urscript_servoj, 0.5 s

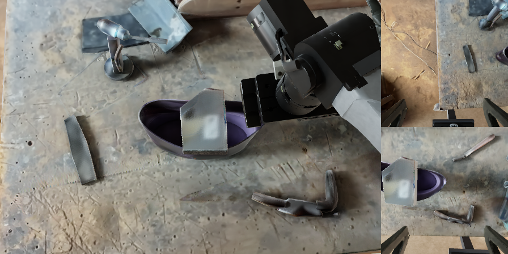R joints 27 94 96 -79 6 23, 307 -145 212, 25 1 -97, 6 -100 1, 93. L joints 14 78 99 -85 6 12, 278 330 298, 45 0 -89, 0 -100 0, 93. Camera 2 1 859, 40 -1 -92, -7 -100 -2
servoj([0.4678, 1.6377, 1.6775, -1.3801, 0.1042, 0.3969]) # right
rq_move(0) # right
servoj([0.2364, 1.3684, 1.7336, -1.4796, 0.1024, 0.2068]) # left
rq_move(0) # left

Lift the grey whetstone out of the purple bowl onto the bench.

servoj([0.6774, 2.0615, 2.0523, -1.4426, 0.1081, 0.6899]) # right
